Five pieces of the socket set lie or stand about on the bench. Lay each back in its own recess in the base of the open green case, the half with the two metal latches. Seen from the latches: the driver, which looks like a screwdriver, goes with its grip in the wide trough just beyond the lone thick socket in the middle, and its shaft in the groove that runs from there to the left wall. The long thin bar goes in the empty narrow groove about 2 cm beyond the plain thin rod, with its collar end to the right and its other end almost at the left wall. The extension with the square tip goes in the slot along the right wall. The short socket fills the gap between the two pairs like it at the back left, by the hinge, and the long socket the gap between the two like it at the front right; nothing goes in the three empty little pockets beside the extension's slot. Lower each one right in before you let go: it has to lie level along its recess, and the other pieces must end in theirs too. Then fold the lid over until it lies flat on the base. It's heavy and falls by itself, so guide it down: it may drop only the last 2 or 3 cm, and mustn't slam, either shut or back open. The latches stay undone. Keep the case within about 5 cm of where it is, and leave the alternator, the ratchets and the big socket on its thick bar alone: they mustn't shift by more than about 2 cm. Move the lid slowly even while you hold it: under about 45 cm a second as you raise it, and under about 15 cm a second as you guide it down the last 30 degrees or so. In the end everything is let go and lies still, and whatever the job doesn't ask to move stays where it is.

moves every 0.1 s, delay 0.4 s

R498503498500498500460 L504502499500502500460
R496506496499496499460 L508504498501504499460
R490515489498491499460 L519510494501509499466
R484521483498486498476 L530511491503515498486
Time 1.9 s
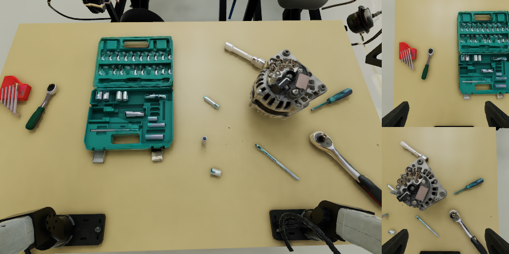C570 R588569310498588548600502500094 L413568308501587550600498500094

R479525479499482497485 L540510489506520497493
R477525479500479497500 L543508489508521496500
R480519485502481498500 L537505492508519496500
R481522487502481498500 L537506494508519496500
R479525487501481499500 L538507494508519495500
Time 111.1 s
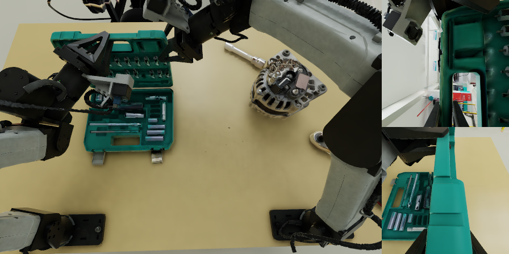C570 R484597337416555498497498600044 L461584338558486580499598517016

L500503500
L500503500
L500503500
L500503500
R500499499500500500495 L500503500499500500525
R500498499500500500495 L500503500499500500525
R500498499500500500495 L500498499501500500514
R500498497 L499493498503499500500
R500498496 L499493498503499500500
R500498496 L499493498503499500500
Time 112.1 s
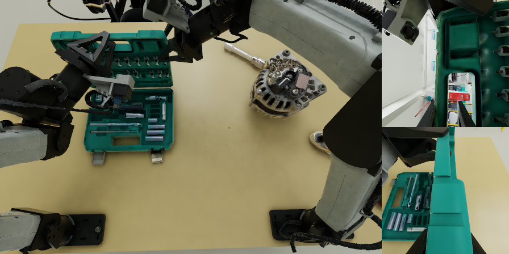C570 R484597337416555499498498600041 L461586338558488581500599514033

R500498496 L499493498503499500500
R500498496 L495494492503499500500
R500498496 L491495487503499500500
R500498496 L481493478502499500500
R500498497 L472489472501499500500
R500498497 L474484476
R501499499 L477461480505503499500
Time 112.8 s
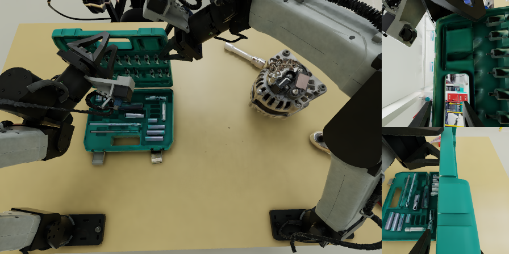C570 R484597338417555500498497600038 L461587337558490580499599513040

L476451484504504499500
L471449485501504499500
L470450488500505499500
L470456490497506499500
L469461489495506499500
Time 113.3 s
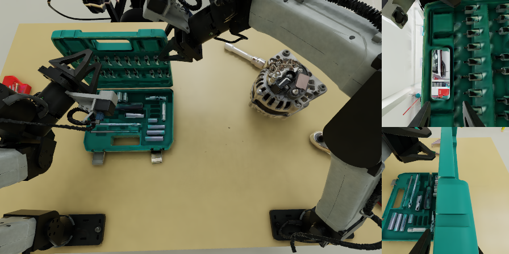C570 R483597337416554498497499600038 L449592330554500584499600501040

L483466489499507500500
R501499499503500500500 L483466488500508501500
R501499497505500500500 L479466488499508503500
R501499496507500500500 L470461489500506504500
R500494493514498501500 L475462490502507505500
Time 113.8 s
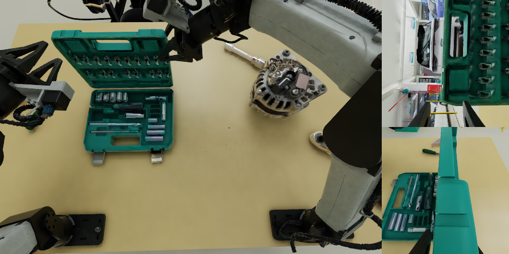C570 R484597336416554498497499600038 L432583327551509585503599487040

R499490491521496502500 L483472490501508505500
R498489490525495502500 L494480492502508505500
R497488492527493502500 L501480495506507505500
R496489496529494503500 L505478497509507506500
R496489497529494504500 L503475499511505507500
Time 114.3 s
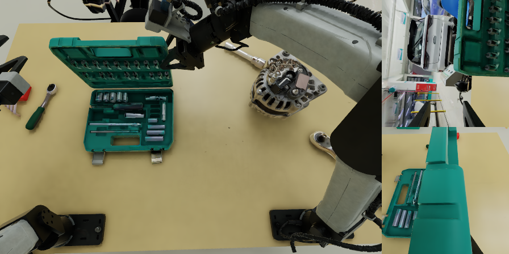C570 R485600332417556496495499600038 L420578324552518583507596474040

R495490494530494508500 L502474501512505507500
R494490492531494511500 L501472501512504507500
R493491490531493514500 L500474502511503507500
R492491489532492515500 L499480502510502506500
R491491489532491516500 L500487501507501505500
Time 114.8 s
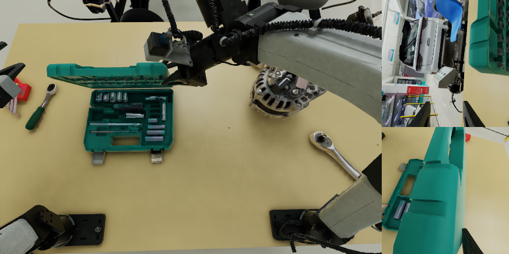C570 R485602321418558499484478596038 L419580322556522580508594468040

R491491488532490517500 L500492500505500503500
R490491488532489517500 L500495500503500502500
R489491487531487517500 L500496500
R489489489530487517500 L500498499
R489488489529487516500
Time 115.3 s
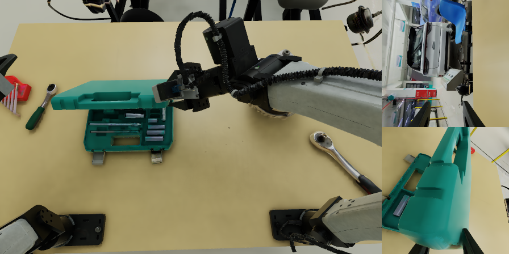C570 R486608311413549504476451584039 L419574323558518580503597476040

R489487490527487516500
R488487491525487515500
R488487493524487515500
R487489495524487514500
R488490495524487514500 L500502500
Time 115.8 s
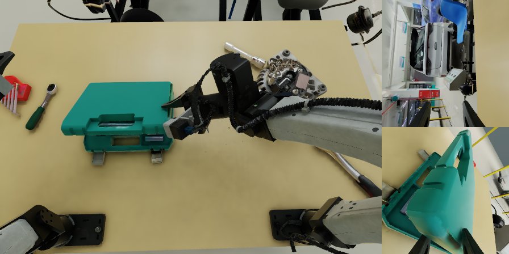C570 R487616303409542503470430565039 L419573323558517580501598478040

R488492494524486513500
R489493494524486513500
R490494494523486512500
R490495494523488512500
R490496495522489511500
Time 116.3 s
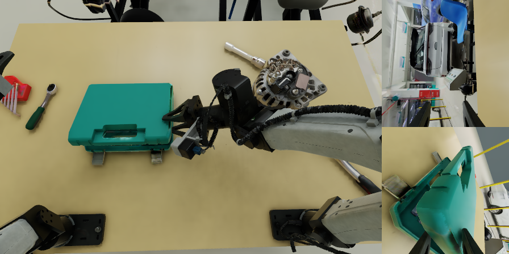C570 R487621299407538498466419548038 L419573323557517580501598479040

R491497496521490511500
R493497497521491510500
R498494498518492510500
R503494499515494509500
R510493499510496507500
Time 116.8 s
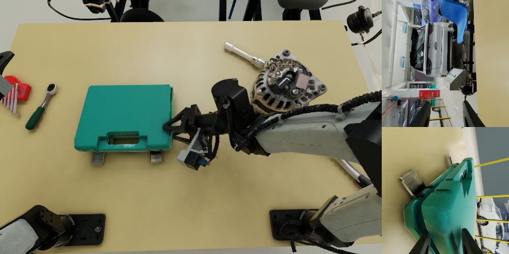C570 R487627296407536494463411528038 L419573323557517580501598479040

R516491500507497506500
R517488498505498505500
R516484497504499504500
R511481497504500504500
R509484499503500503500
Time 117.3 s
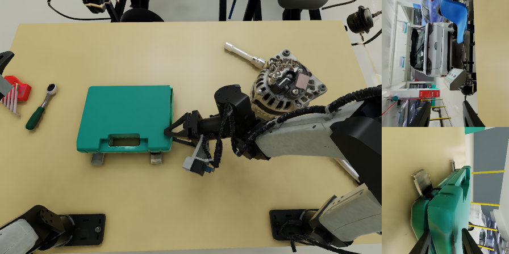C570 R488628294406533492466407512038 L419573323557517580501598479040

R509490500
R509492501
R509492500
R508491500
R507492502502502501500
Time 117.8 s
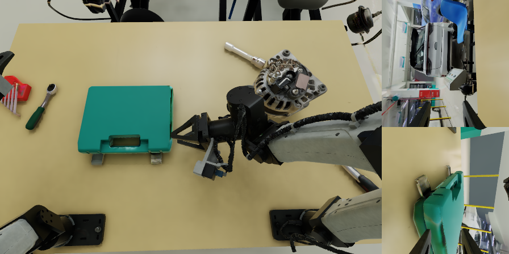C570 R493624290405530490469405509038 L419573323557517580501598479040

R506495504
R504496505
R504497505
R503497505
R503496506501502502500
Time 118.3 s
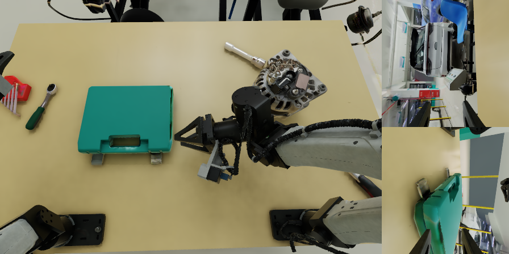C570 R495622288405530489469405508038 L419573323557517580501598479040

R503496506501502502500
R502496506501502502500
R500496504
R499495503
R499495502
R499496502
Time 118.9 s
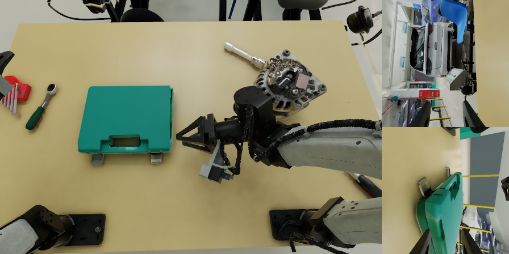C570 R496622289405531490468406509038 L419573323557517580501598479040

R499498501
hold
hold
hold
hold
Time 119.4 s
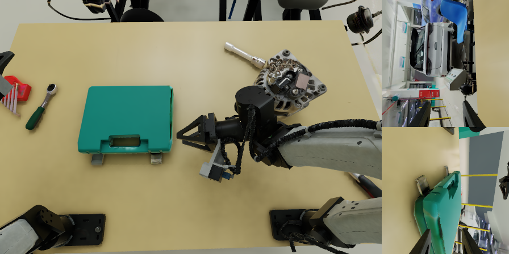C570 R496621290405529491470405508038 L419573323557517580501598478040

hold
hold
hold
hold
hold
